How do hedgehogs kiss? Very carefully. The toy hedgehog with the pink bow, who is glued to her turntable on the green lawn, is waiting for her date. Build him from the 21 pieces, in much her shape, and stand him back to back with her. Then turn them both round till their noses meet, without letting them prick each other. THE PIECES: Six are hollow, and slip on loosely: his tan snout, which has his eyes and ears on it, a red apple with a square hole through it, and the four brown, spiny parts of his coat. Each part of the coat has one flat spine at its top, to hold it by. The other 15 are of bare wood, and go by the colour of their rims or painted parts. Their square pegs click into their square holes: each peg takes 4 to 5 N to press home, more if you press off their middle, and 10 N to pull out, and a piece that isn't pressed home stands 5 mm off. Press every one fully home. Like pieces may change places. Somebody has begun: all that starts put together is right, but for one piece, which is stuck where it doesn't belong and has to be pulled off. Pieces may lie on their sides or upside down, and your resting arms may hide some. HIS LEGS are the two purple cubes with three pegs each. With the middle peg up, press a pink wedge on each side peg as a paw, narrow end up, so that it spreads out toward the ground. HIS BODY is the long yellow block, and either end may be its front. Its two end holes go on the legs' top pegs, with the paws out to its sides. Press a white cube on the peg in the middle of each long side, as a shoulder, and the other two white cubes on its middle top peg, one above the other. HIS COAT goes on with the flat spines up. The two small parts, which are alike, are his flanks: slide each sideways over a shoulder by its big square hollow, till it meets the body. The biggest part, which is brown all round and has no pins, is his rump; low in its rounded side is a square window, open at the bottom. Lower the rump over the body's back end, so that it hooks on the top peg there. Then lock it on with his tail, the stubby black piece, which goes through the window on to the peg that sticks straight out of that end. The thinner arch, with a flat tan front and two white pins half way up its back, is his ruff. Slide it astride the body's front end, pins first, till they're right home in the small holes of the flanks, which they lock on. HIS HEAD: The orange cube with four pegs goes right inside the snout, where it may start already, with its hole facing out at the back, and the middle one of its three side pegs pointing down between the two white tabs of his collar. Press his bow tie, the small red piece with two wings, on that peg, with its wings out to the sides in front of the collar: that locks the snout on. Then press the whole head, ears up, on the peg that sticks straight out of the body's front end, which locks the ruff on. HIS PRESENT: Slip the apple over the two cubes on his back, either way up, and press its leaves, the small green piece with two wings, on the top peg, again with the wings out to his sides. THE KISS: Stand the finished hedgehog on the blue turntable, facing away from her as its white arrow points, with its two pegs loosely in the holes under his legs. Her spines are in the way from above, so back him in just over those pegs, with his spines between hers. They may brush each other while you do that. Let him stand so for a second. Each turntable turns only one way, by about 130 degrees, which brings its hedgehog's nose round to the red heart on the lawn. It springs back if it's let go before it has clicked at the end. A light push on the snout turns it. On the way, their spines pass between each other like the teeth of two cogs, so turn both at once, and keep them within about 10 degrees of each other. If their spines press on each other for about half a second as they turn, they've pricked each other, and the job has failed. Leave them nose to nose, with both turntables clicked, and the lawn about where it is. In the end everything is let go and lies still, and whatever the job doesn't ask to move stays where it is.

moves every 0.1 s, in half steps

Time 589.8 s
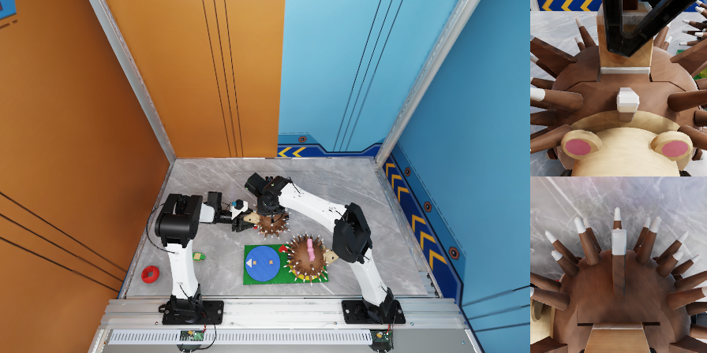C549 R503695371500594535600498506031 L487709369597522505505500400060

R496500499 L496500501
R496500499 L496500501
R496500499 L496500501
L496500501
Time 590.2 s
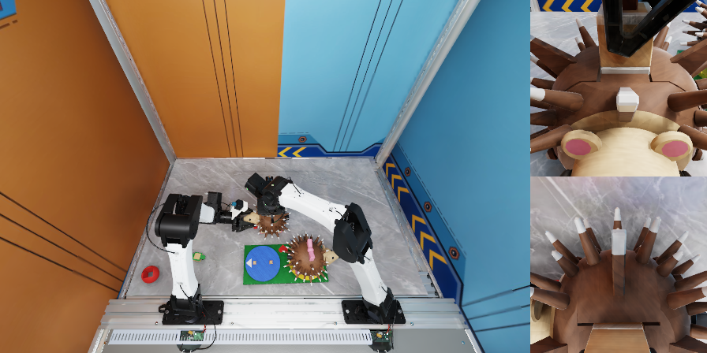C549 R503695371499594535600498506031 L487709369597522505505501400060

R496500501 L496500501
R496500501 L496500501
R496500501
R496500501
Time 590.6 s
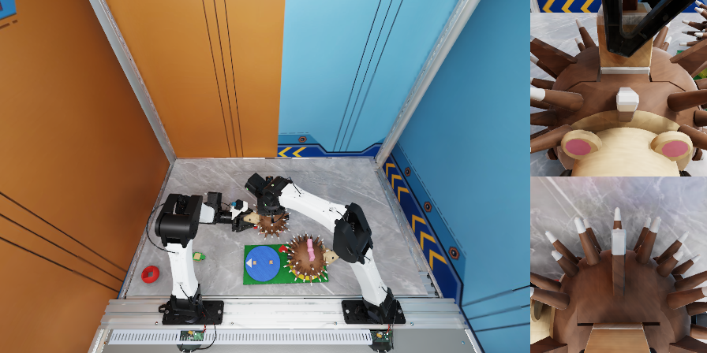C549 R503695371499594535600499506031 L487709369597522505505501400060

hold
R496500501
R496500501
L500500500500502498514
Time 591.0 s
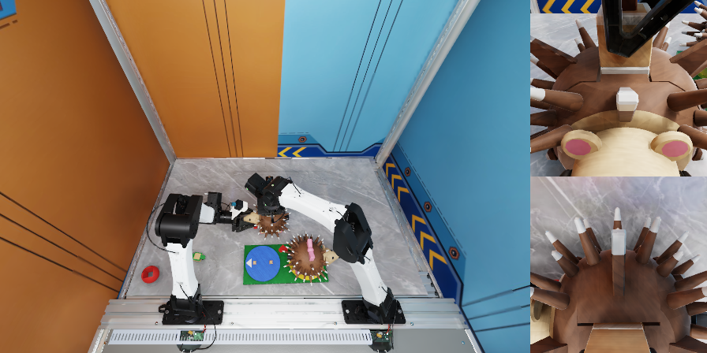C549 R503695371499594535600499506031 L487709369598521505505501400061

L500500498500502498512
L500500500500502498511
L498506502
L497510505495496505500
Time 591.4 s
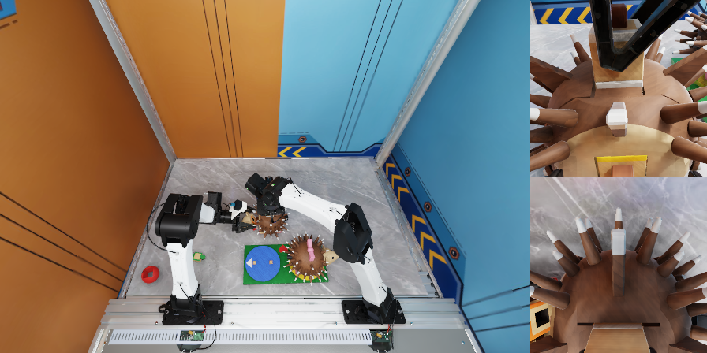C549 R502695371498594534600500506031 L488708368598518503503504400072

L497512505495496507500
L497514505493496507500
L496514503493496507500
L496514503493496507500
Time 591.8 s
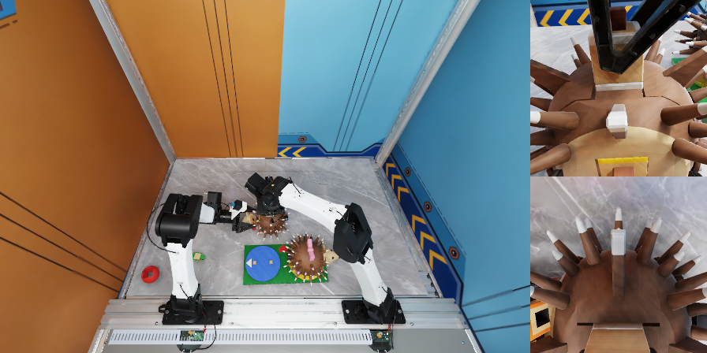C549 R502695371498594534600500506031 L488707368598517503502505400072

L496516503491496507500
L496516503491494507500
L496516503491494507500
L496516503491494507500
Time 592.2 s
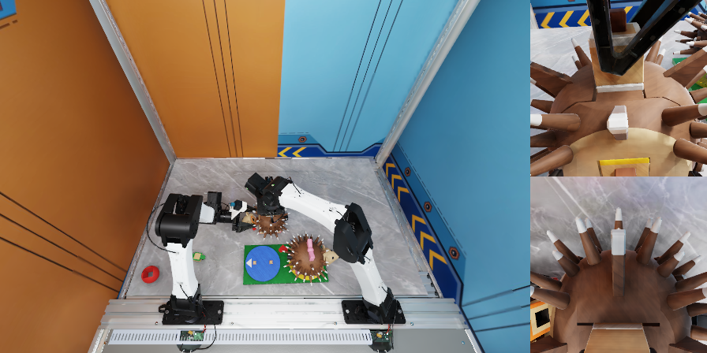C549 R502695371498594534600500506031 L488707369598517503502506400072

L496516501489494508500
L496518501487494508500
L496518501487496508500
L496518501487494508500
L496518501487494508500
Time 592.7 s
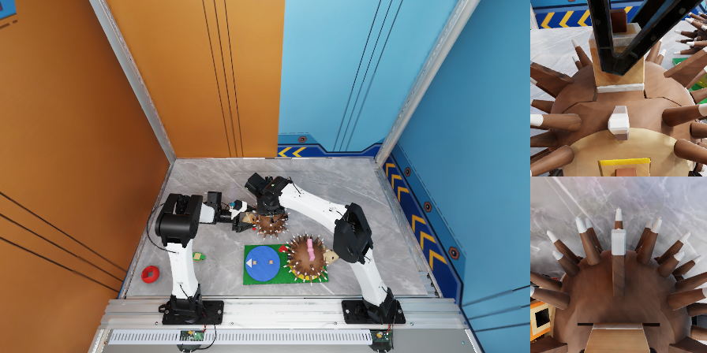C549 R502695371498594534600500506031 L488707369598517503502506400072

L496518501489494508500
L490520499488494500500
L486522500487494492500
L482522498484494486500
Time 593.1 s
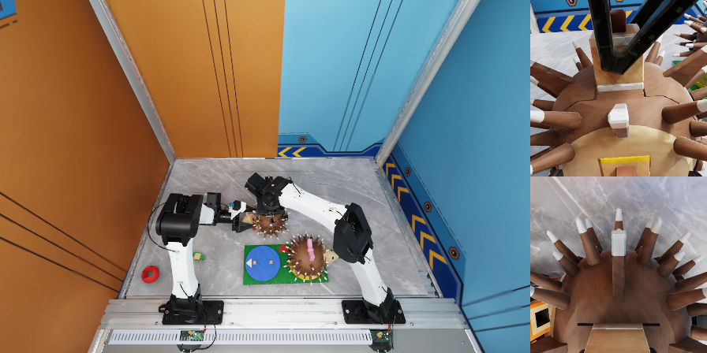C549 R502695371498594534600500506031 L487708368599513503502506400072

L484520500485494492500
L490512503488494498500
L495506507492494501460
L495510505490494503460
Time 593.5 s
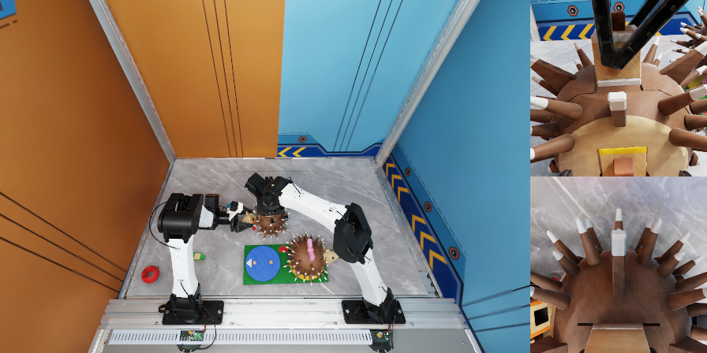C549 R502695371498594534600500506031 L486708368600509503502506400061

L494516503487494506460
L494518503487494506460
L494518503487494506460
L495516505489492506490
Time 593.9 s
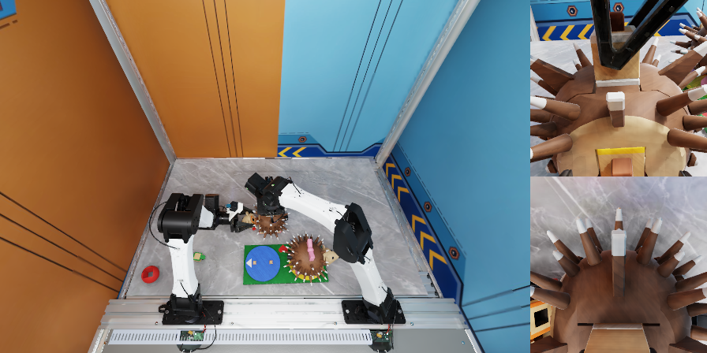C549 R502695371498594534600500506031 L486708368600508502502505400061

L495516505489492506490
L495518505489492506490
L494518503487492506490
L494520503487494506490
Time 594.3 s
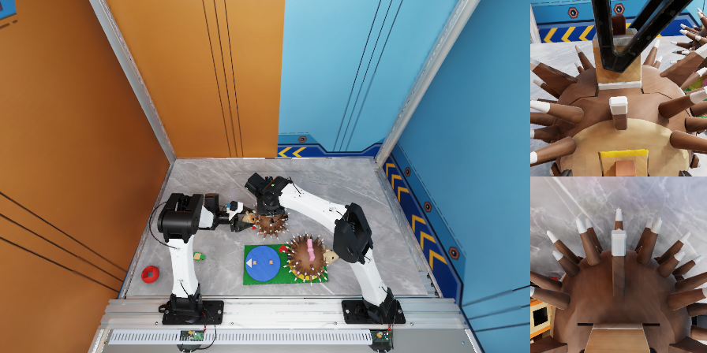C549 R502695371498594534600500506031 L486707369600508503502506400061

L494520501485494506490
L494522501485494506490
L495520505487492506490
L495518505489492506490
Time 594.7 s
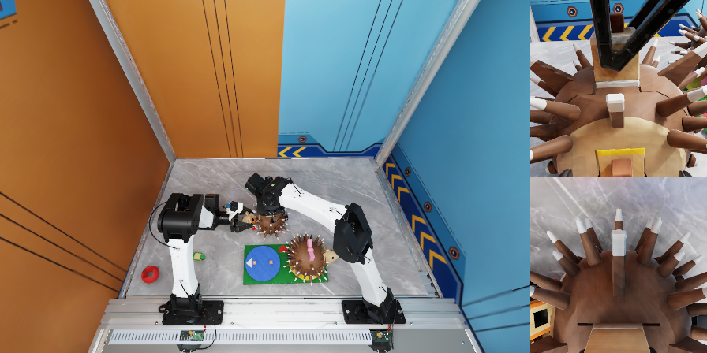C549 R502695371498594534600500506031 L486707368600508502502505400061

L495518505489492506490
L494520503487492506490
L494522503487492506490
L494522503487492506490
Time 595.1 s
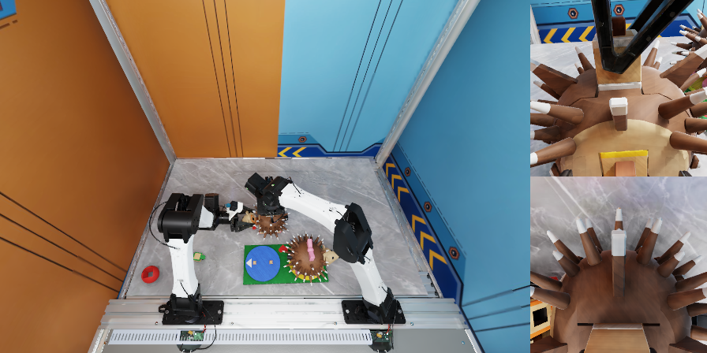C549 R502695371498594534600500506031 L486707369600508503502506400061

R501512494496500499490 L502516500489494522490
R500522488494500497490 L510510499491496538490
R502532484489498495490 L516500500495498553490
R503542479487498494490 L518496496498498563490
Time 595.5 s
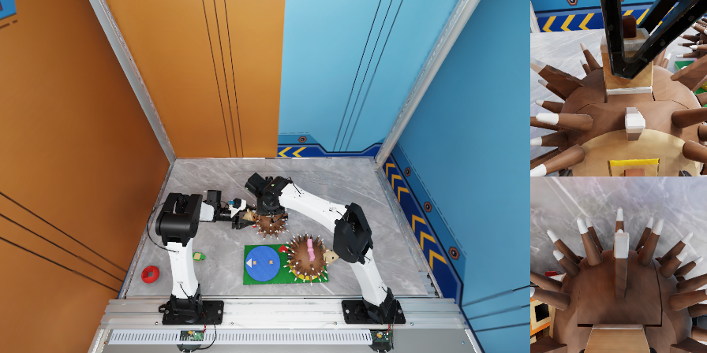C549 R502695371498594535600500505031 L488706370598519503502506400061

R504552473483498492490 L516502486497500567490
R502552473483496492490 L514502482499504551490
R502550473483496492490 L510500483499504534490
R502550473483496492490 L508496483501504520490
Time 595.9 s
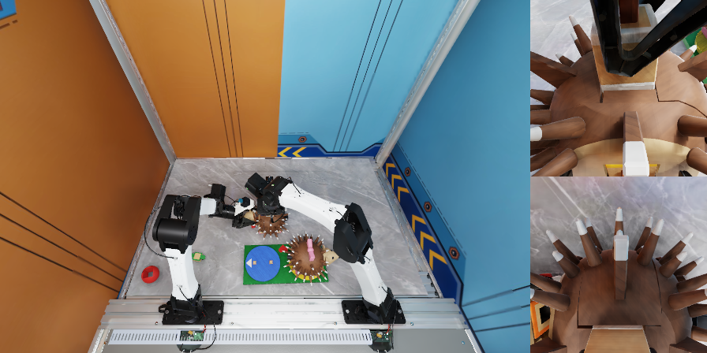C549 R502695371498594535600500505031 L489708370592539503501505400061

R502550473483496492490 L506492487500504514490
R502550473483496492490 L503488492501502510490
R502550473483496492490 L503488494501502510490
R502550473483496492490 L503488494501500510490
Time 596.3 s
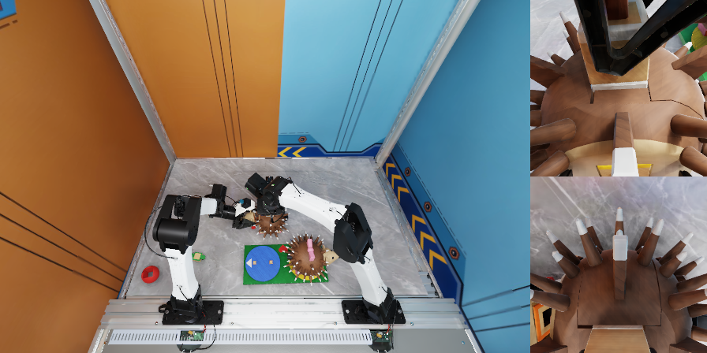C549 R502695371498594535600500505031 L489708369592540502500506400061

R502550473483496492490 L503488494499500510490
R502550473483496492490 L503488495499500510490
R502550473483496492490 L503488495499500508490
R502550473483496492490 L503488495499500508490
R502550473483496492490 L503488495499500508490
R502550473483496492490 L503488495499500508490
R502550473483496492490 L503488495499500508490
R500500500500500500490 L500500500500500500490
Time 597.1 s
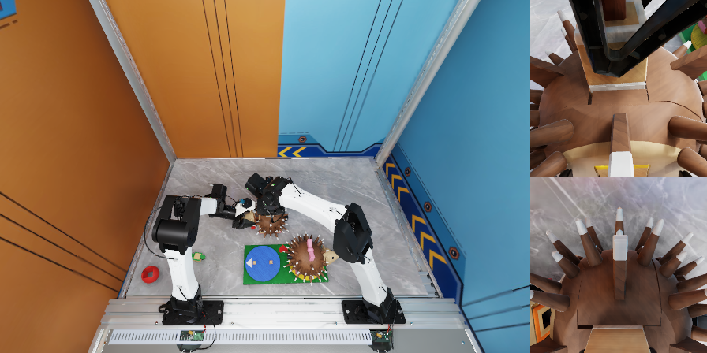C549 R502695371498594535600500505031 L489708369591542502500505400061

L500500500500500500490
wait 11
R500500500
hold
hold
hold
hold
hold
hold
R499514494496500499490 L498494498500502514490
R499514494 L498494498500502514490
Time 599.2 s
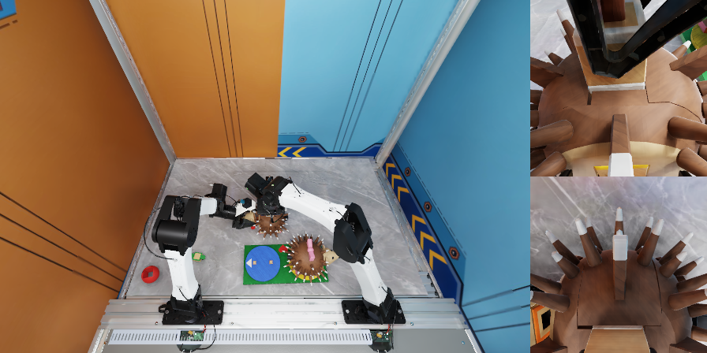C549 R502695371498594535600500505031 L489708369590543502500505400061

R501512494 L498494498500502512490
R499512494 L498496498501500510490
R499512494 L498496498501500510490
R501512494 L500496498501500508490
R501512494 L500496498501500508490
R499512494 L500496498501500508490
R499512494 L500496498501500508490
R499512494 L500496498501500508490
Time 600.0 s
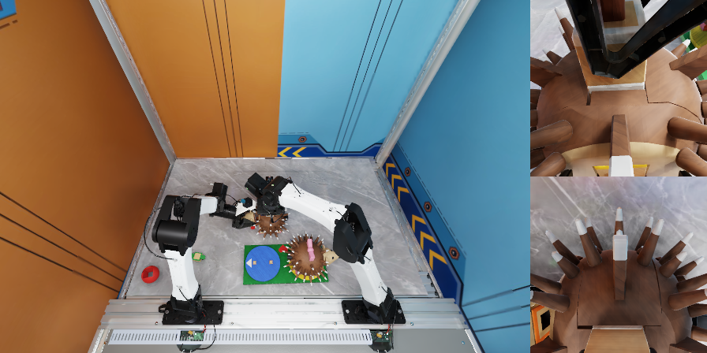C549 R502695371498594534600500505031 L489708368590545501499505400061

R501512494 L498496498501500508490
R501512494 L498496500503500508490
R499512494 L498496500
R499512494 L498496500
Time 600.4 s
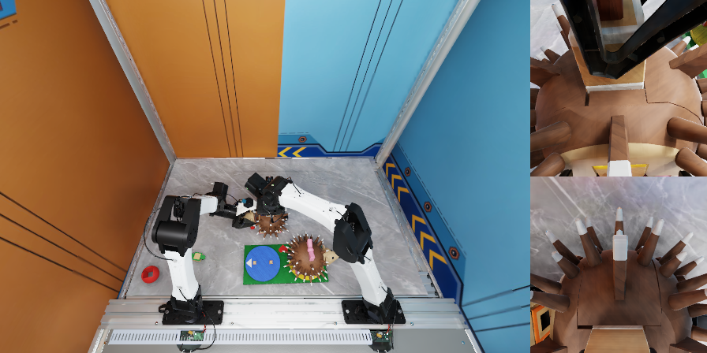C549 R502695371498594534600500505031 L489708368588547501499505400061

R501512494 L498494500
R499512494 L500494500
R501512494 L500496500
R501512494
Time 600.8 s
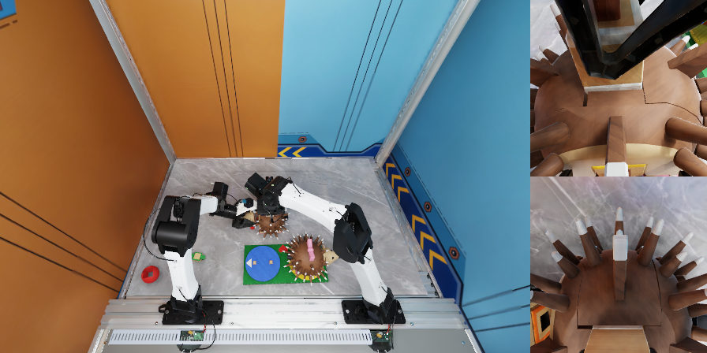C549 R502695371498594534600500505031 L489708368588548501499505400061

R501512494 L500500500500500498490
R501512494
R501512494
R501512494
R499512494
R499512494
R501512494
R499512494
R501512494
R499512494
R501512494
R501512494
R501512494
R499512494
R501512494
R501512494
R499510496
R500504498500500500490
R500500500
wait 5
L500500500500500498514
L500500500498500498512
L500500500498500498510
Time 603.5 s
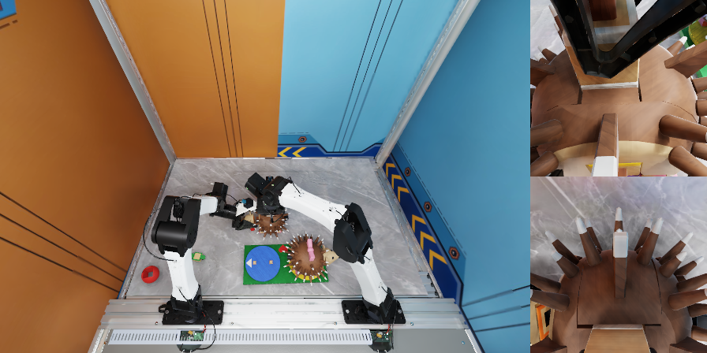C549 R502695371498594535600500504031 L489708368588547501499505400072

hold
hold
hold
hold
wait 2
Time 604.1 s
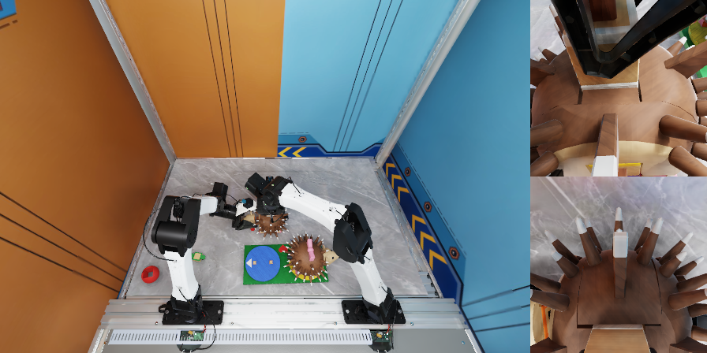C549 R502695371498594535600500504031 L489707368588547501499505400072

hold
hold
hold
hold
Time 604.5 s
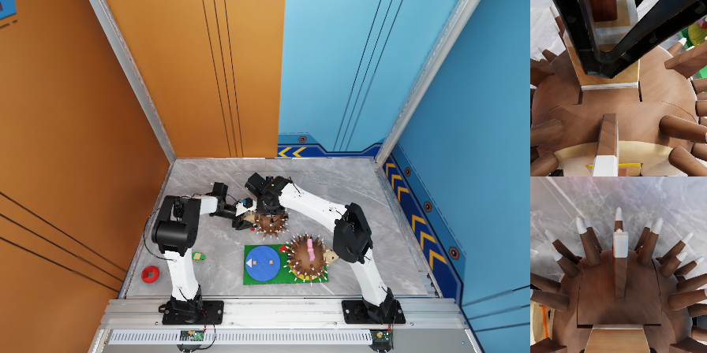C549 R502695371498594535600500504031 L489707368589546501499505400072

hold
L496504503498496488500
L492506503496494472500
L492506503498494474500
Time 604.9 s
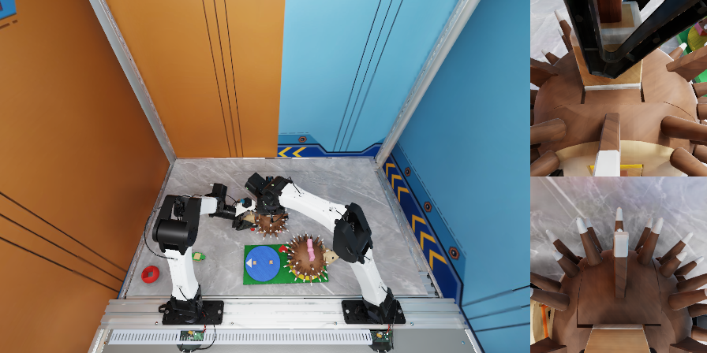C549 R502695371498594535600500504031 L489707368591542501499503400072

L490508501498492468500
L486510498493490465500
L485512496494492473500
L483516496490490471500
